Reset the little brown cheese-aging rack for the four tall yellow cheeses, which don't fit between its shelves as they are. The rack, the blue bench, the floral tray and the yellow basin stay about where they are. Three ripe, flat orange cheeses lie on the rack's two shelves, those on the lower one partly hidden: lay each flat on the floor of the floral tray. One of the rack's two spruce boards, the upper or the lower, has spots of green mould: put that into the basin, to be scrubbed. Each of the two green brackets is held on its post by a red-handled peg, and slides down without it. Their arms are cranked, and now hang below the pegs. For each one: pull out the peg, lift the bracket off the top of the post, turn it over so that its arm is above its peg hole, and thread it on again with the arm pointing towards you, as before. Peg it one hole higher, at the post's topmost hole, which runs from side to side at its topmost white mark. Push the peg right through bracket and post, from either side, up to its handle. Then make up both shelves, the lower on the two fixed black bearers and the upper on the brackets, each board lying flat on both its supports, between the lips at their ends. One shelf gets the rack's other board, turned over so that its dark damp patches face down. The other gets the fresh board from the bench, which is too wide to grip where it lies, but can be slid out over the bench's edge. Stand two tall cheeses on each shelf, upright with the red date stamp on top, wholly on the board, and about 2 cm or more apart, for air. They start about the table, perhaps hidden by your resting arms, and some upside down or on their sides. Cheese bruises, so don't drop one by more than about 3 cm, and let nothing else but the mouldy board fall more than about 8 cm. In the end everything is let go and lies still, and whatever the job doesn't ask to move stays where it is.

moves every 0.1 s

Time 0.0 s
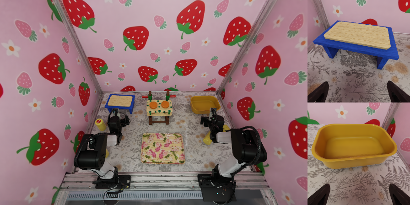C551 R607707383517542589598489486095 L439702383488538592599496514095

R500487500 L500487500
R500475500 L500474500
R498455501 L502454503500502501500
R496437505502499500500 L504438509500503501500
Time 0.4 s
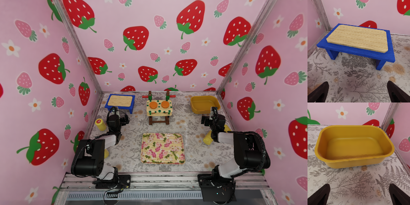C551 R607700382517543589598489486095 L439694383488538592599496514095

R487440504500497501491 L508451513496507503491
R477455500496495502491 L512475512490511505491
R470472495492494503495 L516498510485514506495
R465482494490494503500 L518507509484516507500
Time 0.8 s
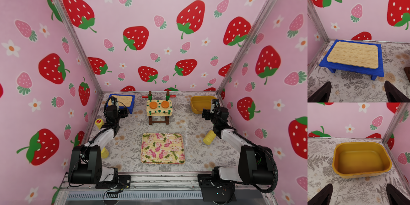C551 R600684383511542590599490492086 L441681388494540591600500507087

R464480495491494503500 L518506511485517506500
R462476496493494503500 L519503512487517506500
R476480497495497503500 L514502508491513504500
R475483500496497503500 L513501507492513504500
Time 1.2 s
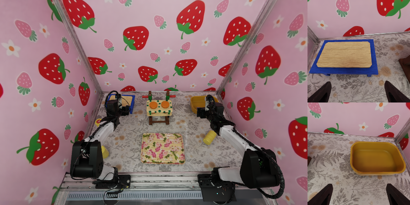C551 R589680383502550587600493502086 L446681391503550586600504493087

R471485504495497502500 L515500506492515504500
R461483508495494502500 L517496510491517504500
R472487508497497502500 L513496508494513503500
R473493506496498502500 L513496506494514503500
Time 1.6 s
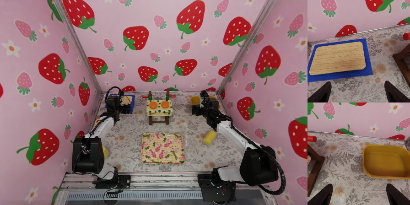C551 R578675385495552585599495509086 L450680394511555583598507482087

R470496505494497501500 L514498504493515503500
R460491507494495501500 L516495506492517503500
R471490506497497501500 L512495505494513502500
R472491503497498501500 L512496502494514501500
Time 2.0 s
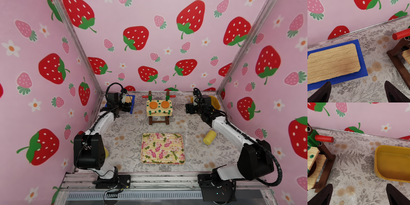C551 R566675386489557581599496516086 L454678395520561577595508468087

R470493501495498501500 L514497500493515501500
R460491502495496500500 L516495502493517501500
R470492502497497500500 L513495501495514500500
R472495500496498500500 L513495499494515500500
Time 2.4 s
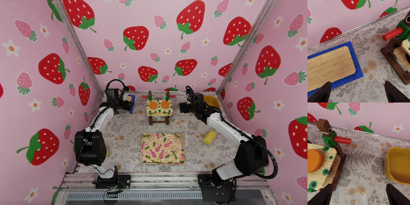C551 R555673385483561578597498523086 L457676396529565570590507457087

R470498500495498500500 L514495497494516499500
R460497501495496500500 L516492499493518499500
R469496500497497500500 L513494497495514499500
R471499502497497499500 L514494495495515498500
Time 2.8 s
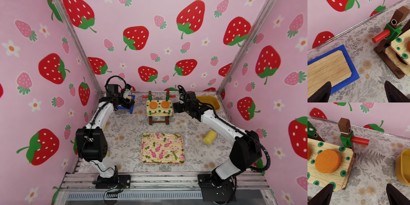C551 R544673385479564574596499528086 L460674397536568564584506446087

R472502504496498499500 L515494492494516498500
R467502507496497499500 L515492494494517497500
R472502504497498499500 L512493495496514497500
R479503503498498499500 L511495492496513497500
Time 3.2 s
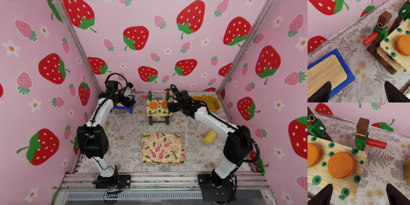C551 R534676386476568569594499533086 L464671396545570556576503435087

R483502504498499500500 L510497492496511497500
R483501505 L510496494496510497500
R484500505499499500500 L508496495497509497500
R486500504 L508496495497508497500
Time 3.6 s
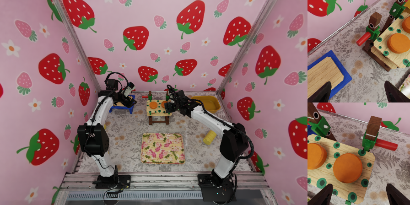C551 R530677387475570567594499535086 L466669395550571551571501430087

R489498504 L506497496498507497500
R490498504500500500500 L506497497498506497500
R489499503 L506497497498506497500
R489500503500499500500 L506496497498506496500
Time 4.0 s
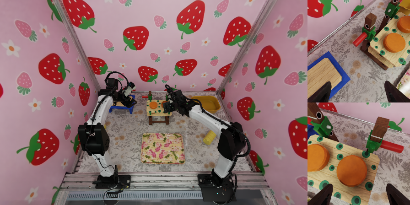C551 R528678387475570566593499536086 L467669394552571548568499427087

R489500503 L506496497498506496500
R492499503 L505497498499505497500
R494497503 L503498498499504497500
R495495503 L502499499499503497500
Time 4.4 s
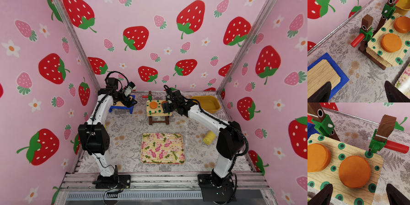C551 R526679387474571566593499537086 L468668393554571546567498425087

R495495503 L502499499499503497500
R495495503 L502498500499503497500
R496496503 L502499500499502498500
R497497502 L502499499
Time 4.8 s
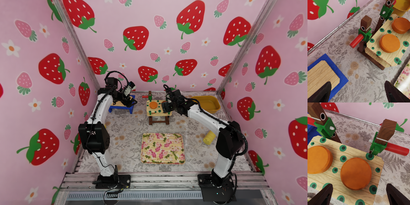C551 R525678388474570566593500537086 L468668393556570545565496424087

hold
hold
hold
hold
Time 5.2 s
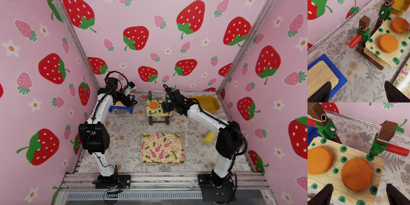C551 R525678388474570566593500537086 L468668393556570544565495424087

hold
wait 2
R498502501
R496504503
R494506504
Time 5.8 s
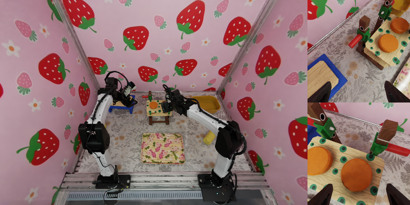C551 R525679388475571566593499536086 L468668393556570544565495424087

R494506505
R495502504
R496501506
R495500507503500502500
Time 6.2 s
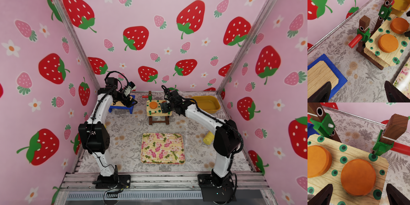C551 R524681389475572565593499537086 L468668393556570544565495424087

R495501508503500502500
R496501507503500502500
R496502507
R496503508
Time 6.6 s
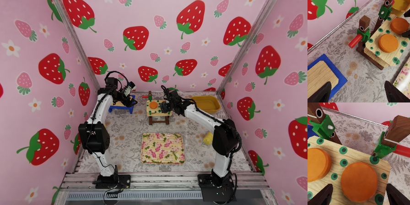C551 R523682390475571566593499537086 L468668393556570544565495424087

R496505509
R497504508
R497502508
R497500509
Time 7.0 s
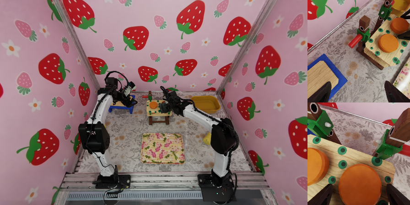C551 R522685391475571565593499537086 L468668393556570544565495424087

R497499509502500502500
R498498508
R499497506
R500497505
